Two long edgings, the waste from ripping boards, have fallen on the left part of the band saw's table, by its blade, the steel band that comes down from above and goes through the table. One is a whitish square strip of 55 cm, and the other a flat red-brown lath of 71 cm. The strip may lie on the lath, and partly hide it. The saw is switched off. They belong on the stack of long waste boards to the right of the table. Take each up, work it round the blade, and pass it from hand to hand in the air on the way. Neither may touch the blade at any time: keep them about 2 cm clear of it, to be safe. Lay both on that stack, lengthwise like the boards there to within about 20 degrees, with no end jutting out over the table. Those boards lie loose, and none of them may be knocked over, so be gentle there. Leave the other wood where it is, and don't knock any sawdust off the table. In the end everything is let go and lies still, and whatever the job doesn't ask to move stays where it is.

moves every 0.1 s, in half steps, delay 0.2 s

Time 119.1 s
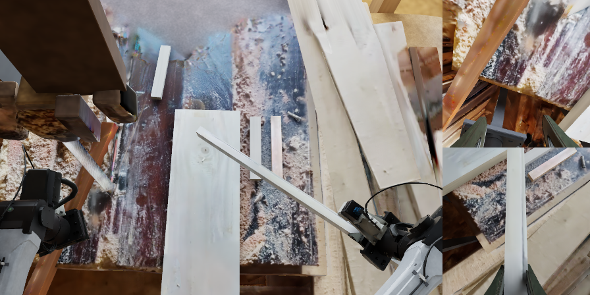C567 R575725294463585538562492578021 L413736292499600504594500533060

R562498555502542512490 L473540507491538495500
R564498554502542512490 L471540507491538495500
R565500552502542514490 L471540507491538495500
R565502552502542514490 L471540509489538496500
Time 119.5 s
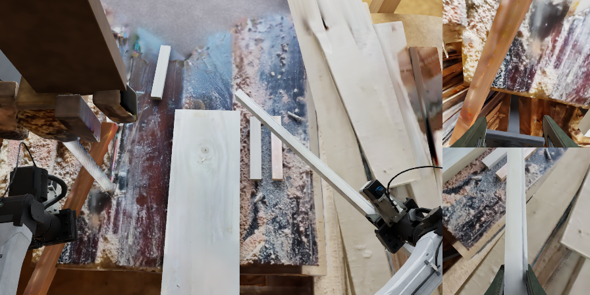C567 R586724304471583547575489565021 L407738294499600504599501517060

R567506552502542512490 L471540511491538495500
R567506550500542512490 L472540515493538495500
R569506549500542510490 L471538519495536495500
R569510551499542508490 L471538519493536497500
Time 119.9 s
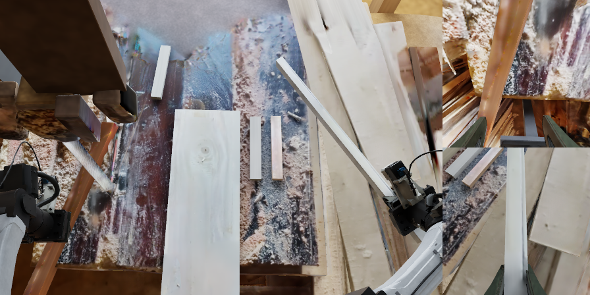C567 R597723314480581555586487549021 L402743296499600501600501500060

R571516549499542506490 L471542521495536497500
R568520546497540507490 L471540523497534496500
R548520531495530507490 L479530518497526496500
R539524528495526505490 L486528512497518496500
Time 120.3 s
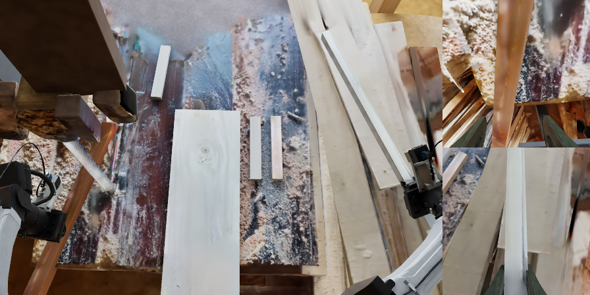C567 R609723322491578561594486531021 L397748298499600499599501484060

R533524529496524503490 L490528514497514496500
R533524529498522500490 L490528512497510496500
R528526524496520503490 L491530508497508496500
R523522515496516503490 L493524507497506496500
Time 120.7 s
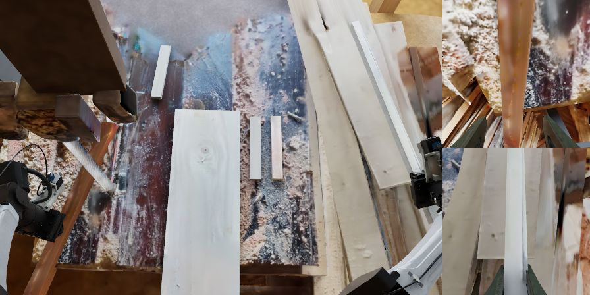C567 R615726327498578563597487520021 L395751300499600499597500474060

R518524511496512501490 L496524503495504497500
R514524510496508501490 L500526500495502497500
R511528508496506501490 L500526500
R509536507494506503490 L500528498495500495500
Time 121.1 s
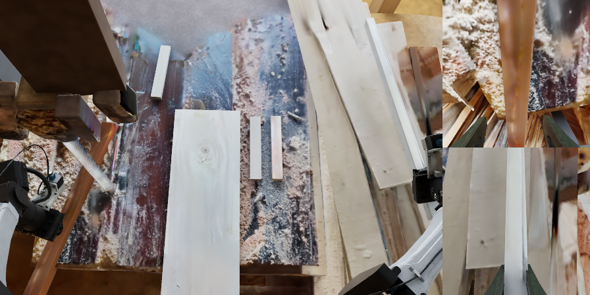C567 R618727329502578563598487513021 L394752301499600500596501471060

R509538505494506503490 L501530494493500495500
R507542503492506503490 L501532492493500495500
R502542500490506504490 L503530491493500495500
R500542498491506506490 L502530489493500495500
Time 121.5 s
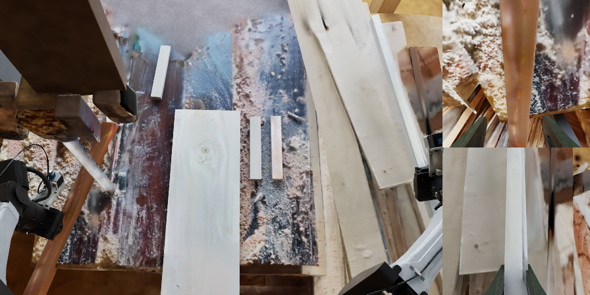C567 R620728331504576564598486512021 L393752302499600501596502471060

R497542496491504506490 L504530487491500493500
R497538496491504506490 L504528487491500493500
R497538496491504506490 L504528487491500493500
R497536496491504506490 L504522489493500495500
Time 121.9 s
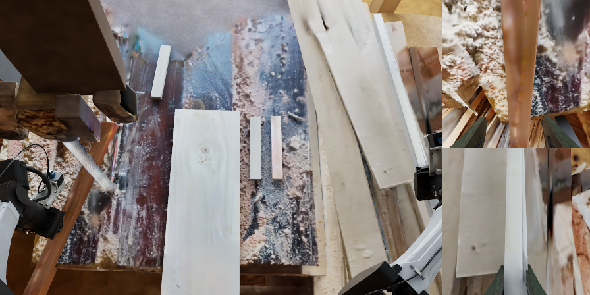C567 R620728331504576564598485511021 L393753303499600501596502470060

R497534496492502503490 L503512493
R500522498494502503490 L502504500
R502508498
hold
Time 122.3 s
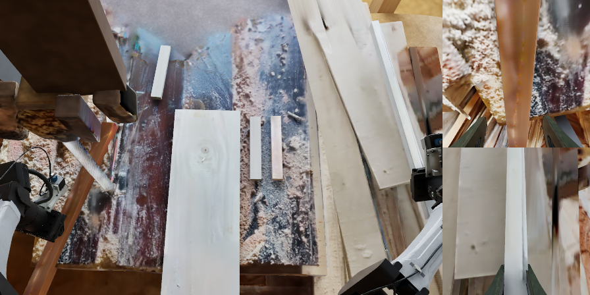C567 R619733331503579562599488510021 L393756301500600498596499470060

R500494500
R500492500
R500494500
R500494502
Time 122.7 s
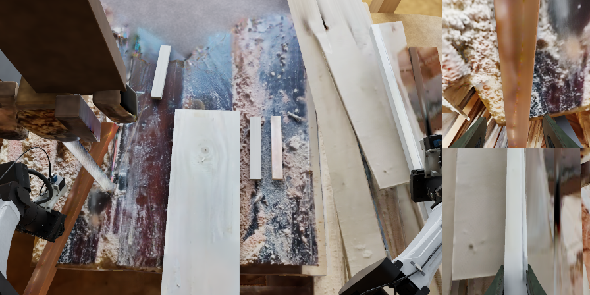C567 R620734330503579561599488510021 L393756301501600498596499470060

R500494500
R500494500
R500494502
R500494502
R500494502
R500494502
R500494502
R500494502
R500494502
R500494502
R500494502
R500500502499500496490
R500506502497500496490
R500510502495500497490
R502516500495500497490
R504520499495500497490
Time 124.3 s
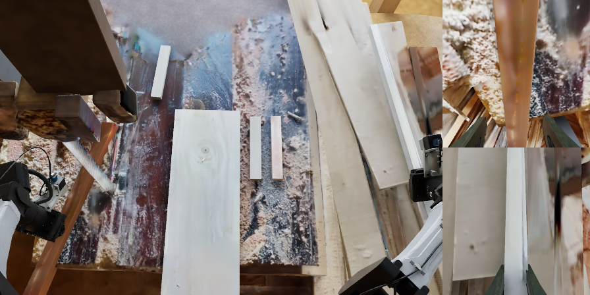C567 R619734331503579561599488510021 L393756301501600498596498470060

R504524499495500497490
R504530497
R501536496
R499542494494500501490
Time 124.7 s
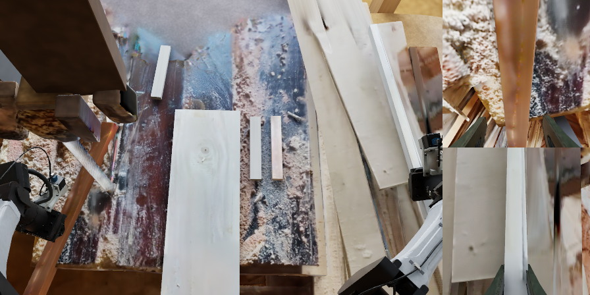C567 R620734331504579561599487510021 L393756301501600498596498470060

R496542490492500501490
R496538490492500501490
R496534490492500501490
R495532493492500501490
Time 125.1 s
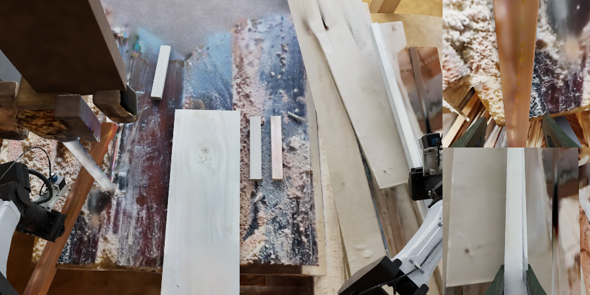C567 R620735332506579561598486510021 L393756301501600498596498470060

R495532493492500501490
R497526492494500501490
R499518494
R502510498
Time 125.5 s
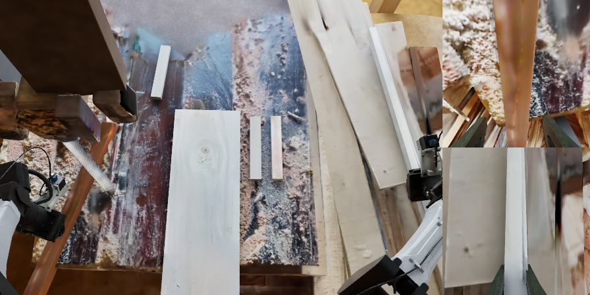C567 R620737331505580560599486510021 L393756301501600498596498470060

R502506498
R500506498
R500506498
R500500500
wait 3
R500500500500500500529 L500500500500500500506
R500500500500500500529 L500500500500500500506
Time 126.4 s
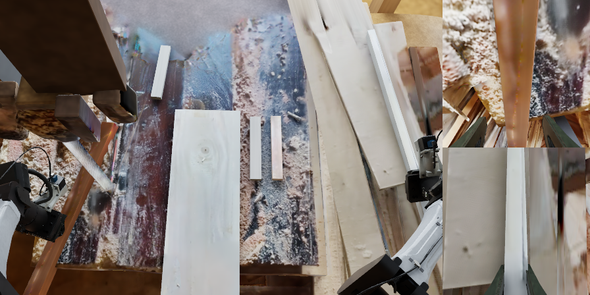C567 R619738331505580559599486510021 L393756301501600498596498470060

R500500500500500500522
hold
hold
hold
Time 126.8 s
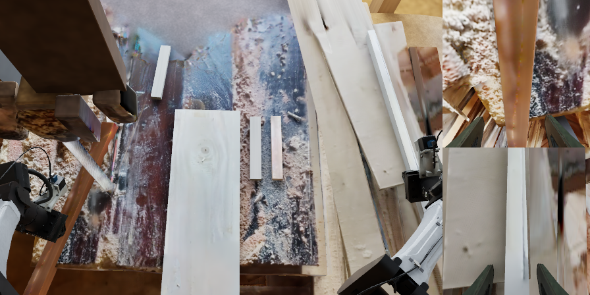C567 R619738331505580559599486510048 L393756301501600498596498470065

L500506498
L500512498
L501514494
R500494500 L504520487
R498488498 L504522487
R500486498 L502520489
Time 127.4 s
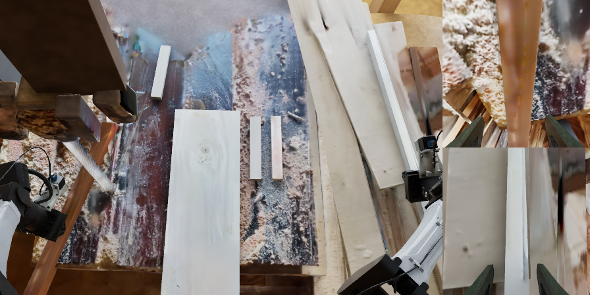C567 R619738331505580559599486510048 L393757302500600499596499471065

R500480498 L502520488
R502472500 L502520489
R502468502 L504518487
R504464501503500495500 L504520489
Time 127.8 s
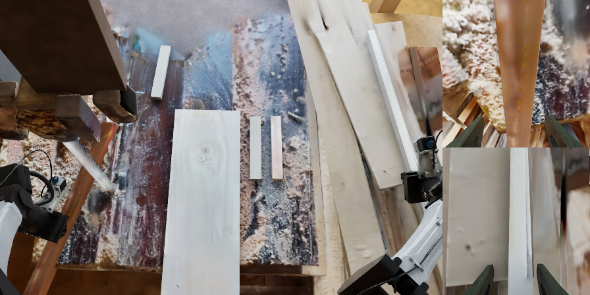C567 R619738330504581558599488510048 L393759301500600499596499471065

R502462502 L502520489
R504462501505500495500 L502518489
R504460501505500495500 L504520489
R502460500505500495500 L504522489
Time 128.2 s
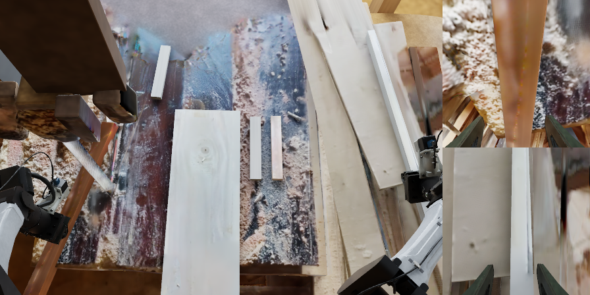C567 R618737330504582558599488510048 L393762301501600499596499471065

R504458499505500495500 L504520489
R502454500505500495500 L504520489
R504450499505500495500 L502520489
R504452499507500493500 L502518489
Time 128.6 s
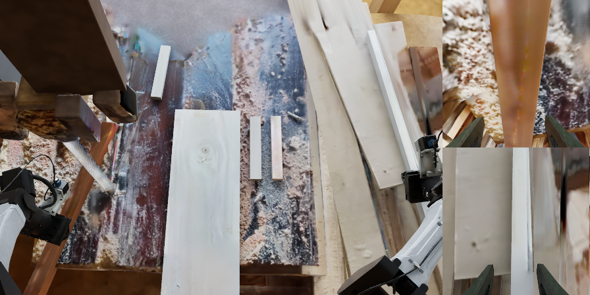C567 R618736330503582557599489511048 L393764301501600499596499471065

R504452499507500493500 L504520489
R502452498505500495500 L505520491
R504450497507502495500 L504520489
R506446499507502493500 L504520489
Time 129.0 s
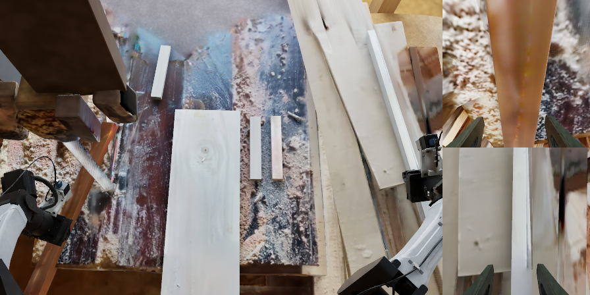C567 R618734329503582557599489511048 L393766301500600500596499471065

R504446497507502493500 L504520489
R504444497507502493500 L504518489
R503444495507502493500 L504520489
R503442493507502493500 L505522491
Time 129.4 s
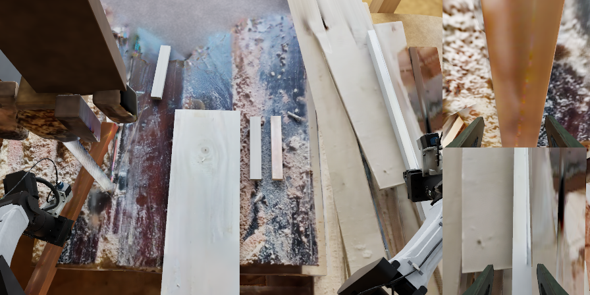C567 R617732329503582557599489511048 L393769301500600499596499471065

R503442495507502493500 L505520491
R500500500500500500500 L500500500500500500500
R500500500
L500498500
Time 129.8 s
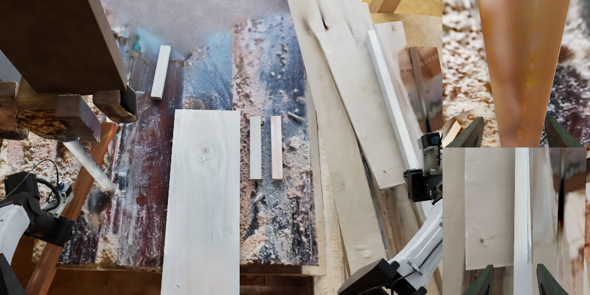C567 R617731329502583556599490511048 L393770301500600500596499471065

hold
L500494500
L500494500
L500494500500500500460
L500496500500500500460
L500494500500500500460
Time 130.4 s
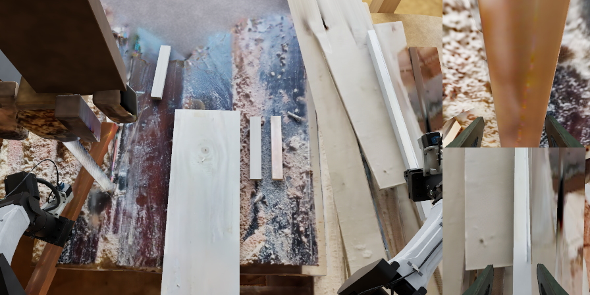C567 R617731329502583556599490511048 L393770301500600500596499471055

L502496500500500500460
L500496500500500500460
L500496502500500500460
L500484502
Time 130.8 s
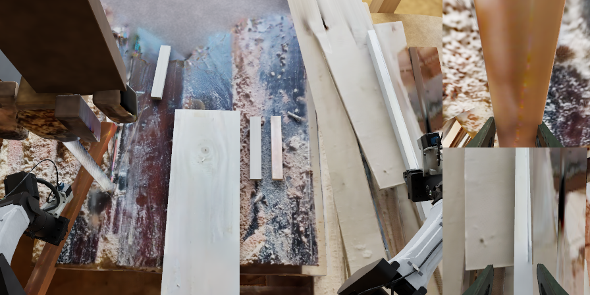C567 R617732329502583556599490511048 L393770301501600500596499471041

R500496500 L500470502
R500496500 L499450504
L494430513505500503490
L494418523509500507490
L491408534513500508490
L493410542518500509490
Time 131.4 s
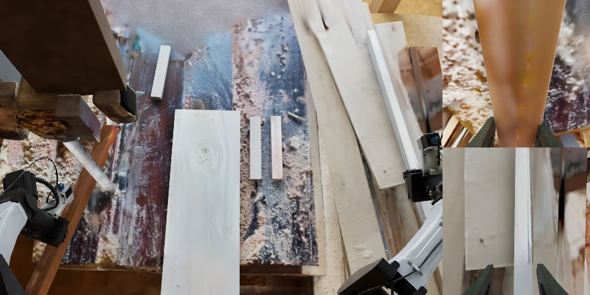C567 R617732329502583556599490511048 L395766298505600493596494471041

L493416544518500509490
L495436533515500508490
L498452525513500508490
L499462518513500508490
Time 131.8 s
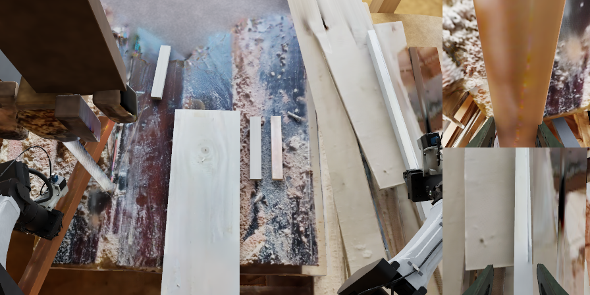C567 R617732329502583556599490511048 L394757302504600495596495471041

L499464516511500506490
L499464516511500506490
L499464516513498506490
L499468516513498506490
L498476512509498505490
